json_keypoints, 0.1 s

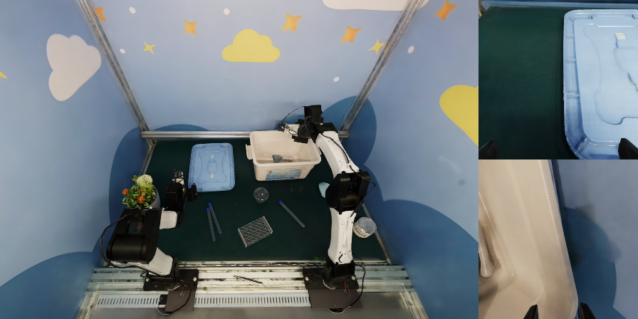R 594 -234 230, 71 13 -69, 70 -17 69, 30. L 382 312 70, 87 9 -48, 10 -100 -1, 96. Camera -119 50 884, 64 -1 -77, -1 -100 0
{"right": {"points": [508.4, -249.7, 312.5, 576.6, -230.1, 212.5, 611.8, -238.6, 247.4]}, "left": {"points": [277.9, 301.7, 128.4, 388.0, 254.7, 69.8, 376.8, 370.3, 71.0]}}

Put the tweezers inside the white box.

{"right": {"points": [459.9, -229.7, 353.3, 535.8, -209.0, 259.1, 568.4, -218.4, 297.1]}, "left": {"points": [277.9, 301.7, 128.5, 388.2, 254.8, 70.1, 376.8, 370.4, 71.3]}}
